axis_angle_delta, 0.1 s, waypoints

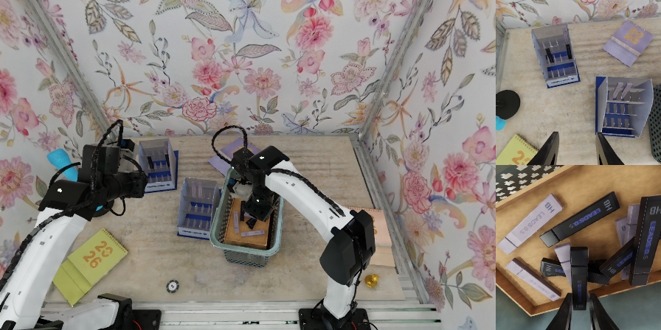R 251 -98 186, 0 -1 -100, 84 -55 0, 17. L 314 251 285, 69 -7 -72, -10 -100 0, 35. Camera -123 -61 884, 63 0 -78, 0 -100 -1

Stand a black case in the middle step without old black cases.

right position: 0.1 0.2 2.2; rotation: 0.33 -0.32 0.89 0.5; gripper: 0.7
left position: 2.8 -6.0 -0.5; rotation: -0.29 -0.07 -0.95 22.7; gripper: 3.4
